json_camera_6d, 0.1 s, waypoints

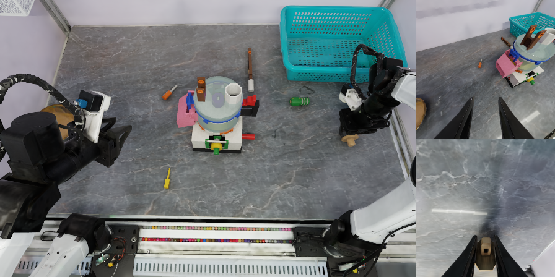R 415 -21 720, 6 39 92, 99 -10 -2, 27. L -202 -28 547, 39 -49 78, 89 40 -20, 41. Camera 693, -3 -38 -92
{"right": {"position": [0.415, -0.021, 0.720], "rotation": [-0.083, -0.916, 0.392, 0.995, -0.098, -0.018], "gripper": 0.027}, "left": {"position": [-0.202, -0.028, 0.547], "rotation": [0.219, -0.775, -0.593, 0.893, 0.404, -0.198], "gripper": 0.041}}

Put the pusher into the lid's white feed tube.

{"right": {"position": [0.415, -0.022, 0.718], "rotation": [-0.090, -0.916, 0.391, 0.995, -0.103, -0.012], "gripper": 0.000}, "left": {"position": [-0.202, -0.028, 0.546], "rotation": [0.227, -0.779, -0.584, 0.888, 0.411, -0.204], "gripper": 0.040}}
